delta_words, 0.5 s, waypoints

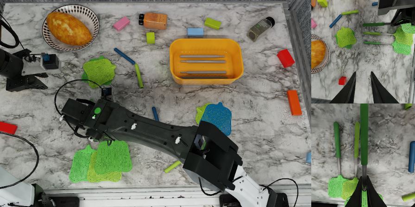R -120 787 217, -4 98 22, 99 1 10, 8. L -303 677 326, 40 91 7, 10 3 -99, 31. Camera 850, 2 93 36, 100 -2 0

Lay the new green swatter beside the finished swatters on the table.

R right 2 down 13 away 7 tipaway 2 cw 4 tipright 1 close 8 L right 1 down 2 near 6 tipnear 3 tipright 1 open 1
